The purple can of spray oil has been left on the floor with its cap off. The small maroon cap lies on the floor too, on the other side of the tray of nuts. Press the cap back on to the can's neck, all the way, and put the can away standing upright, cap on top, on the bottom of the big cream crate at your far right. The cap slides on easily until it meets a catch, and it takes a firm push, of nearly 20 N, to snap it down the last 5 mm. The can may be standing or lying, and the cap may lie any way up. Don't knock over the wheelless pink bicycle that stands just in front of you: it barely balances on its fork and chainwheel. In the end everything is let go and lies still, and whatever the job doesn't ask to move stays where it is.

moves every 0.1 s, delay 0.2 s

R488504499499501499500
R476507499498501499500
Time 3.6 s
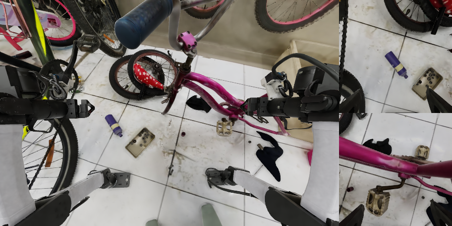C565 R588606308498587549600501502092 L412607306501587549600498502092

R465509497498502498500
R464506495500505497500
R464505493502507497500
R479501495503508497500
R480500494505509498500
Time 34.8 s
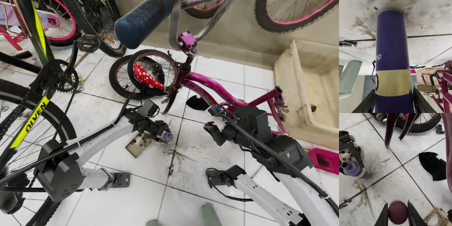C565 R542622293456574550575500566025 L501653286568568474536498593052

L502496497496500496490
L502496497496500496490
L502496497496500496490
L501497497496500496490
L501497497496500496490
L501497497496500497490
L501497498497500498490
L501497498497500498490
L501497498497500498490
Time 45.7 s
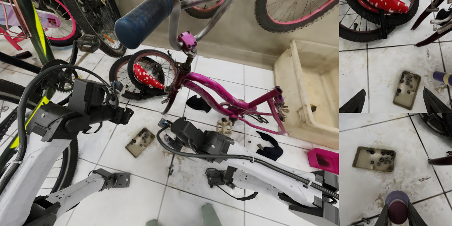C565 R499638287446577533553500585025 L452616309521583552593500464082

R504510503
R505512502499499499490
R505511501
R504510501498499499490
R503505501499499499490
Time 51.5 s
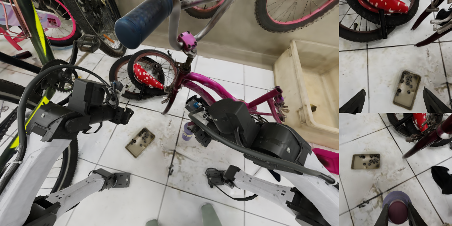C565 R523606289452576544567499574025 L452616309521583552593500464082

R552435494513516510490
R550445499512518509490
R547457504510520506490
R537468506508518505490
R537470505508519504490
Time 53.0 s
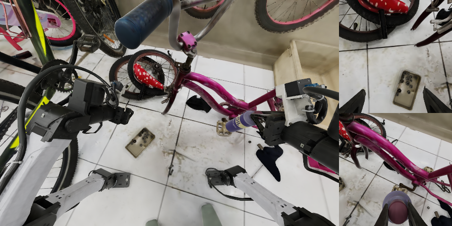C565 R570580288491566575599497515025 L452616309521583552593500464082

R545482492507527500490
R544482488508527499490
R543482485508527498490
R543483482508527498490
R543483480507527498490
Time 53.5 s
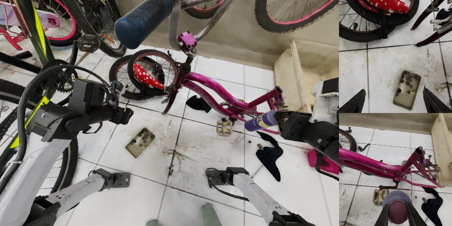C565 R588579287519565574598496479025 L452616309521583552593500464082

R540482477507527497490
R536482475507525497490
R534481471507525496490
R533482469507526495490
R529481470507524495490
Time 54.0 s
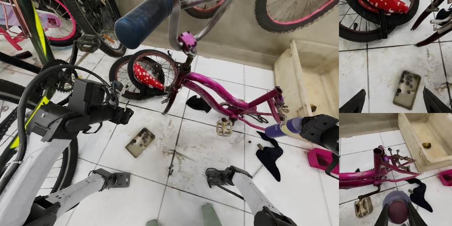C565 R607578279548564560580496440025 L452616309521583552593500464082

R529481470506523495490
R534478482507519494490
R536475497507512493490
R528479506505505494490
R527482513504501495490
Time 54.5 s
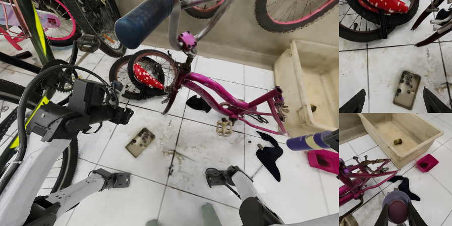C565 R620576269566561544558496418025 L452616309521583552593500464082

R528479517505499493490
R532474520506499492490
R522476513505499492490
R524478513505499492490
R527477514505500492490
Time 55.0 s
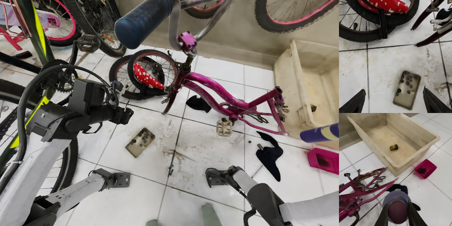C565 R635575277568561541554496416025 L452616309521583552593500464082

R534477518505500492490
R526480514504500493490
R526481512505500493490
R528478512506500492490
R534477516506500491490
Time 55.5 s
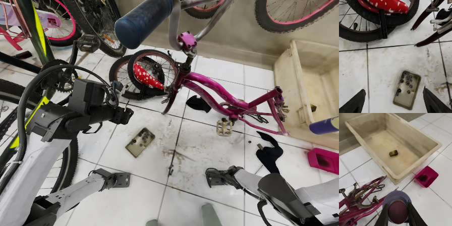C565 R647575284569560541554496416025 L452616309521583552593500464082

R526481513504499492490
R527483512504499493490
R529481512505500491490
R535480515506500490490
R526483511504500492490
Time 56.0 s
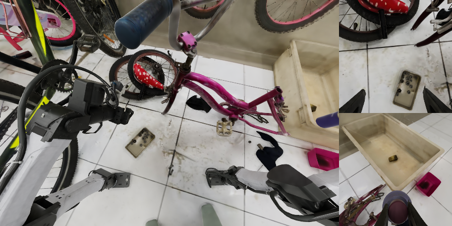C565 R660576291570557542553497415025 L452616309521583552593500464082

R527485510504500493490
R530483511505500492490
R536482514506500491490
R527484510504500492490
R527487510504500493490
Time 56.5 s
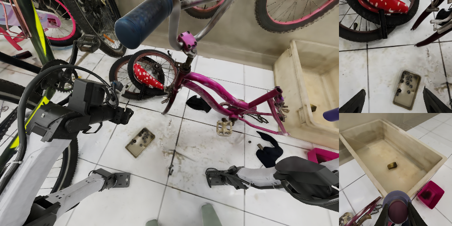C565 R675580299573554542552497415025 L452616309521583552593500464082

R529487511504500493490
R534488513505500492490
R526488509504500493490
R525492509503500494490
R526491510504499493490
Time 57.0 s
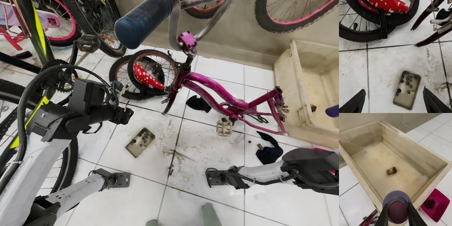C565 R686585305573554542552497414025 L452616309521583552593500464082

R531493513504499493490
R524492509503500494490
R525495509503500494490
R526494510504500493490
R530496512504500493490
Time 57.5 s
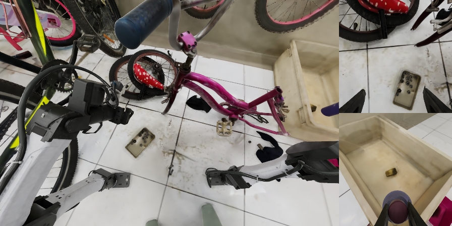C565 R696595311572556541552497414025 L452616309521583552593500464082

R524493507503500494490
R522499506502500496490
R522501505502500496490
R524504506502500496490
R520498504502500495490
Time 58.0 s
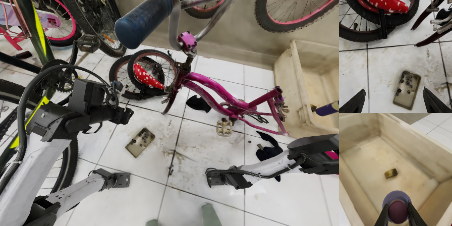C565 R705606317570559540552497414025 L452616309521583552593500464082

R517502502501500497490
R515504501501500498490
R516509501501500499490
R515504500
R514508500501500499490
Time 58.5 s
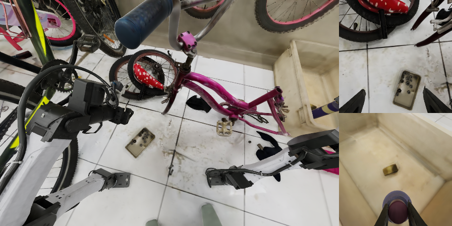C565 R709618319567564538552497414025 L452616309521583552593500464082

R513513500500500500490
R513521501499499502490
R512514500
R510510499500500500490
R509502498500500499490
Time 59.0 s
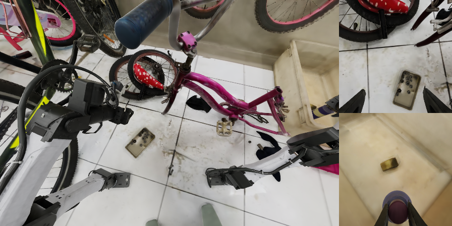C565 R712630320562570535552497414025 L452616309521583552593500464082

R508501497500500500490
R508500497
R509497498
R510490498502500497490
R509489497502500497490
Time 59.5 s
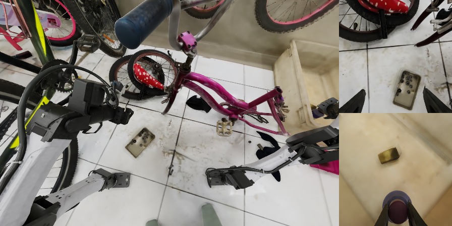C565 R712640320557575532552497415025 L452616309521583552593500464082

R509491497
R509492497502500497490
R508492498501500498490
R508494498
R509490498502500497490
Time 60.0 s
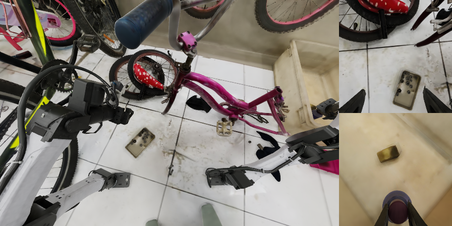C565 R712642319557576531552497415025 L452616309521583552593500464082

R508488498502500497490
R508489498502500497490
R508489498502500497490
R508489498502500497490
R508489498502500497490
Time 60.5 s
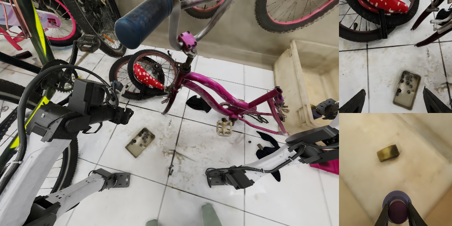C565 R712642319556577531552496415025 L452616309521583552593500464082

R508489498502500497490
R508489498502500497490
R508489498502500497490
R507489498502500497490
R505489499501499497490
R503490501
R501492502
R500494502
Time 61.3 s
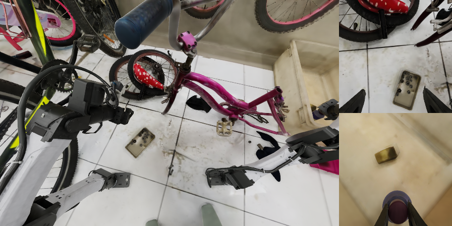C565 R714641319558576531551496414025 L452616309521583552593500464082

R500495502
R500495502
R500495502
R500495502
R500495502
R500495502
R500495502
R500495502
R500495501
R500495501
R500495501501500499540
R500495501501500499540
R500496501501500499530
R500497501
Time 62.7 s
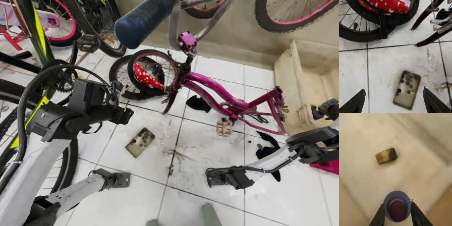C565 R714640319558575532552496415063 L452616309521583552593500464082

R499498500
R499498500
hold
R496489499501500499500
R493480497502500497500
R487464494504500494500
R480449490505500493500
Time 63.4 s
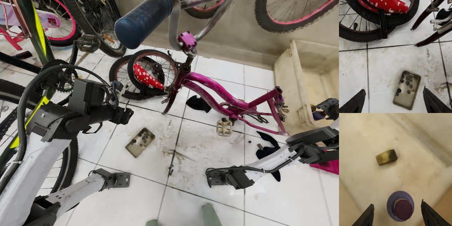C565 R715640319559574532552496415064 L452616309521583552593500464082

R473440487505500493500
R470440485505500493500
R469448485504500495500
R469455485504500496500
R472467487503500498500
